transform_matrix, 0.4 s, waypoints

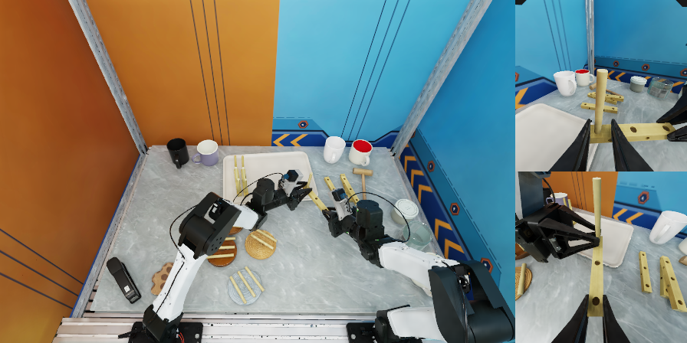R 351 -186 101, 76 43 -49, 50 -87 1, 18. L 441 -123 118, 43 -90 -3, -90 -43 3, 28. Camera -129 51 874, 65 0 -76, 0 -100 0
right matrix: 0.415 0.499 0.760 0.351 0.253 -0.866 0.431 -0.186 0.874 0.013 -0.486 0.101; gripper: 0.018
left matrix: 0.042 -0.901 0.433 0.441 -0.017 -0.434 -0.901 -0.123 0.999 0.030 -0.033 0.118; gripper: 0.028

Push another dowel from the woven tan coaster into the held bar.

right matrix: 0.452 0.492 0.744 0.347 0.257 -0.871 0.420 -0.188 0.854 0.002 -0.520 0.088; gripper: 0.000
left matrix: 0.004 -0.941 0.338 0.413 -0.181 -0.333 -0.925 -0.080 0.983 -0.057 -0.172 0.127
